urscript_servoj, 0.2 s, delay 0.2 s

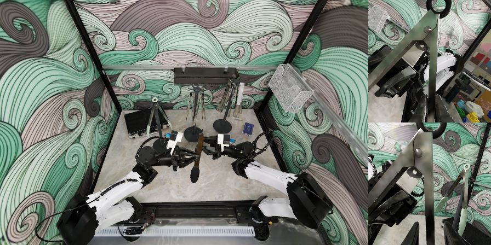R joints 33 77 34 67 -47 7, 223 -9 335, 12 95 28, 96 -18 20, 31. L joints -39 61 32 46 50 -47, 153 11 345, -2 -98 20, -84 12 53, 11. Camera -130 60 887, 65 0 -76, 0 -100 0
servoj([0.5813, 1.3354, 0.5881, 1.1689, -0.8198, 0.1140]) # right
rq_move(172) # right
servoj([-0.6776, 1.0567, 0.5577, 0.8089, 0.8814, -0.8249]) # left
rq_move(224) # left

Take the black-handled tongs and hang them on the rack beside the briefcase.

servoj([0.4528, 1.2386, 0.4877, 1.2251, -0.9422, 0.2021]) # right
servoj([-0.6060, 1.0094, 0.5348, 0.8163, 0.9446, -0.8602]) # left
rq_move(255) # left
